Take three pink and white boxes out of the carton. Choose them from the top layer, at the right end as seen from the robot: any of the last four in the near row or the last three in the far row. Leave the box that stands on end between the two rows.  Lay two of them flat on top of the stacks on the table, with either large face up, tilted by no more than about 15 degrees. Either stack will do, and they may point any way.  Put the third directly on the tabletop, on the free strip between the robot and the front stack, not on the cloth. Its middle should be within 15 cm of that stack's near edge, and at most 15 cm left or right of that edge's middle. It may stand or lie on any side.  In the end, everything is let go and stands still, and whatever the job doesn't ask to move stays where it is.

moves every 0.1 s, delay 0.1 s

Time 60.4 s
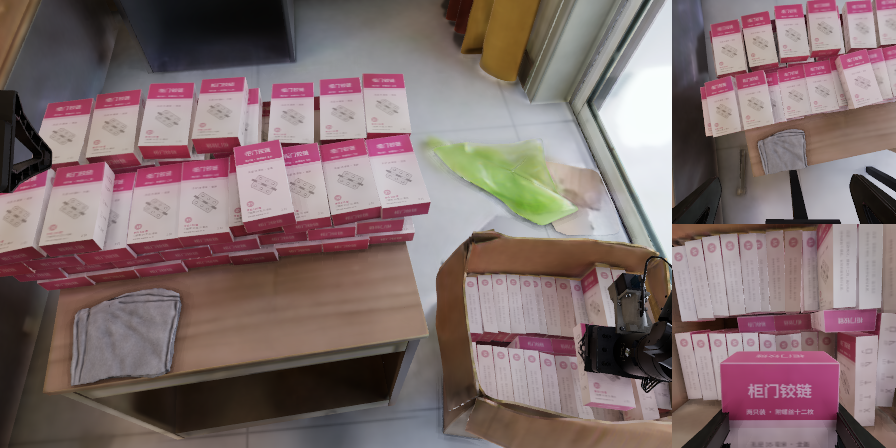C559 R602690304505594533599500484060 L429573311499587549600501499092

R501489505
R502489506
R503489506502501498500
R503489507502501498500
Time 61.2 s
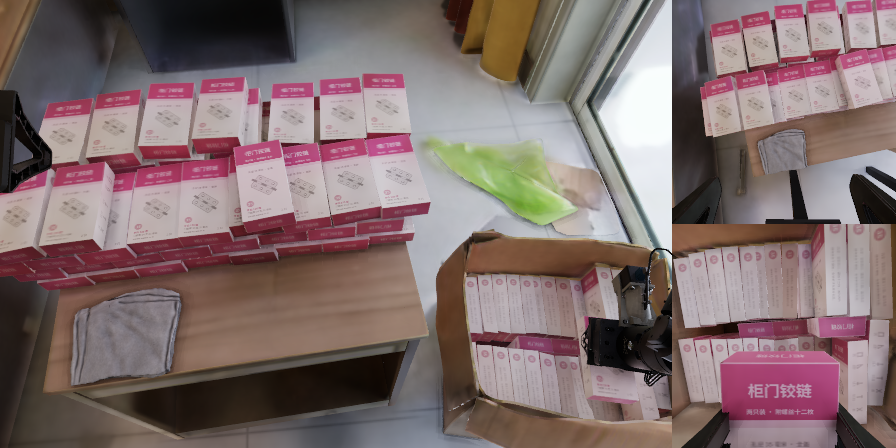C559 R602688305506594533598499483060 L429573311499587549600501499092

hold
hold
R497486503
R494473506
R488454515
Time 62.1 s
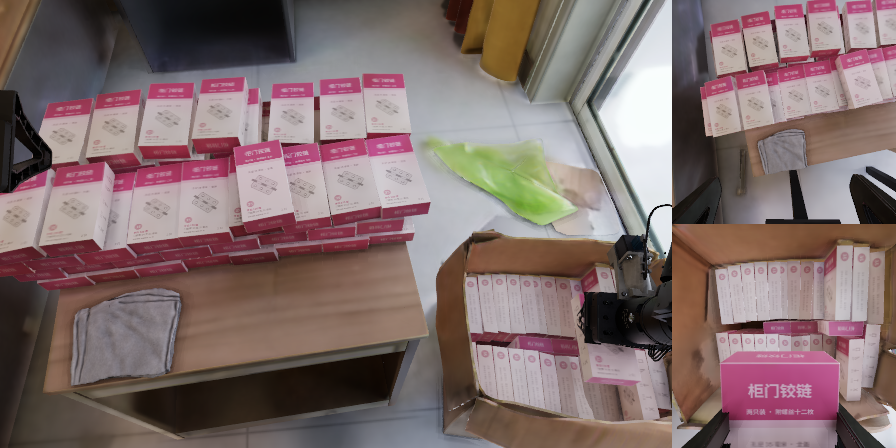C559 R592666309503595530599501488060 L429573311499587549600501499092

R476441544507494498500
R475440545507494498500
R474440544507494498500
R473440544507494498500
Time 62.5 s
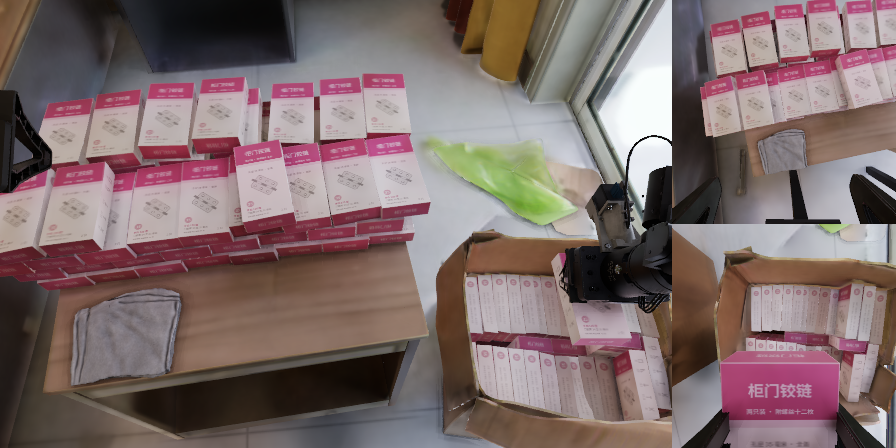C559 R580647321500595533600500499060 L429573311499587549600501499092

R472440545507494499500
R468441544507494499500
R465442543507494499500
R459446541506494499500
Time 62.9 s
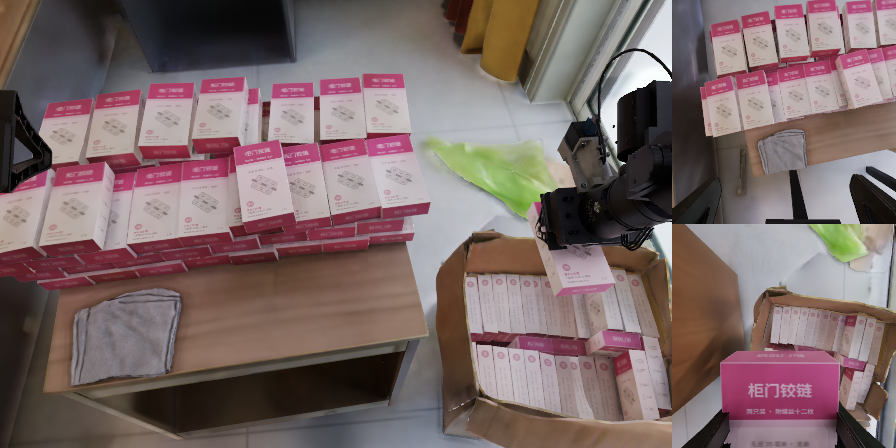C559 R569631330497594535600500508060 L429573311499587549600501499092

R455452539506494499500
R458467534504497500500
R462482527502499500500
R466491523
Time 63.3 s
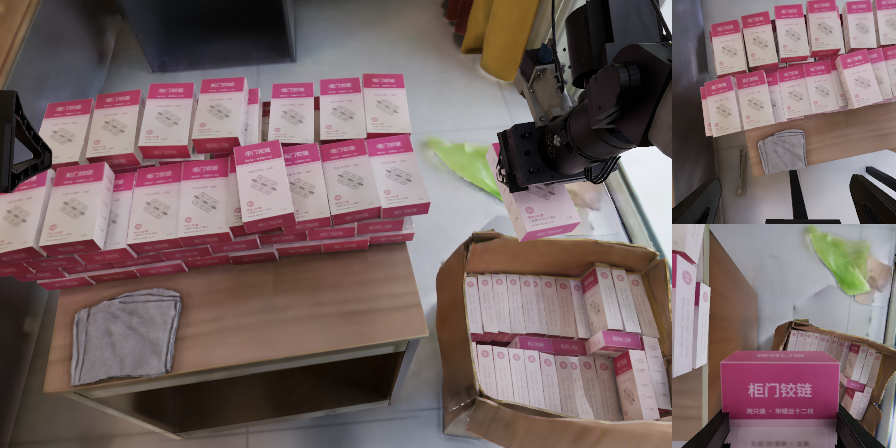C559 R552615340494592540599500516060 L429573311499587549600501499092

R477495519
R475495520
R471495519502503499500
R463495521502502500500
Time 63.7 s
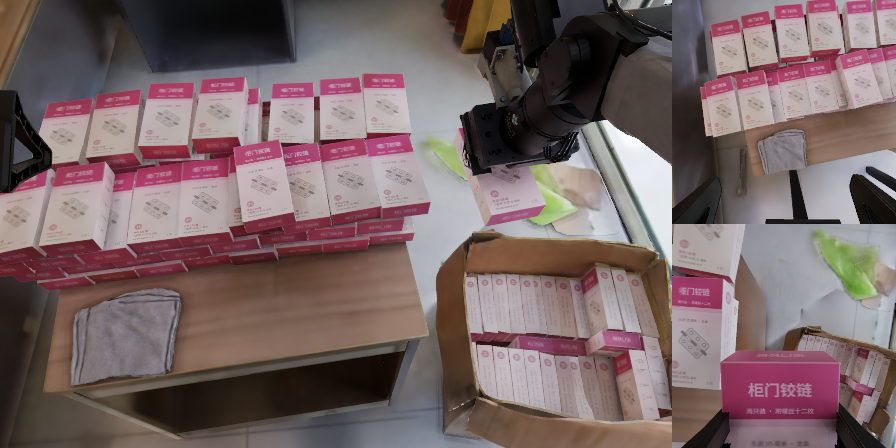C559 R542612343494591540599499516060 L429573311499587549600501499092

R470498517
R471500517502503500500
R470502516502504499500
R462502516501503499500
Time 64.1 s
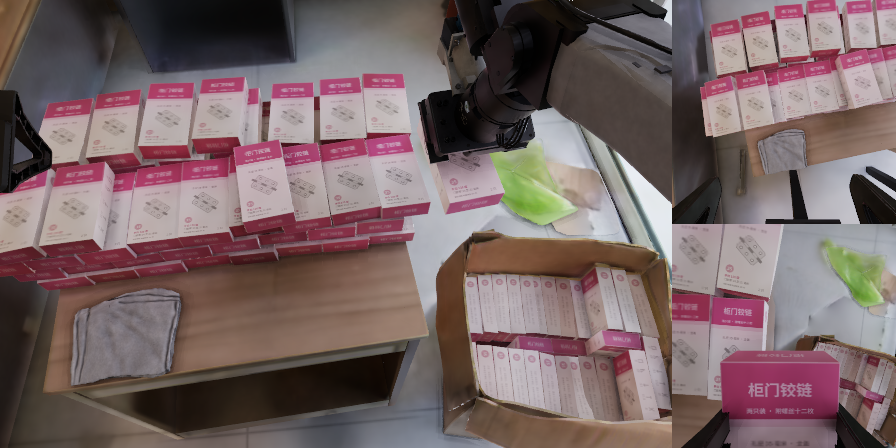C559 R532611345494591542599499516060 L429573311499587549600501499092

R469503514
R470504515502503499500
R469505516502504499500
R461506516502503499500
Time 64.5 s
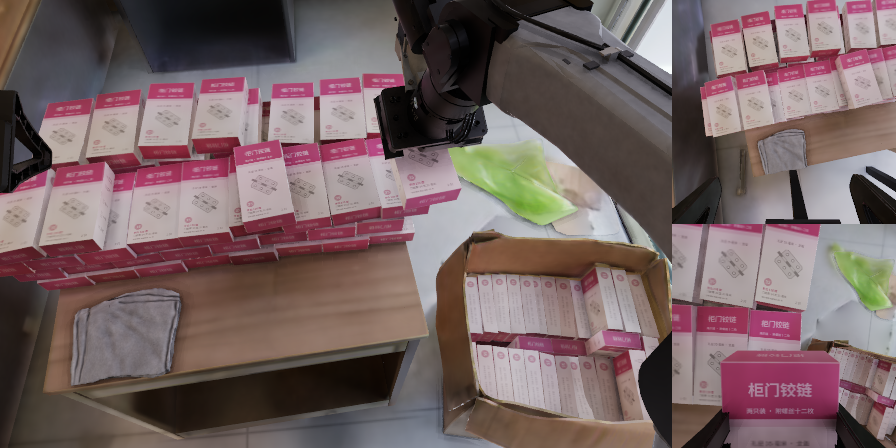C559 R521610347494590543599499516060 L429573311499587549600501499092

R468507514502503499500
R469512513501503499500
R470515514501504499500
R467517516502503499500
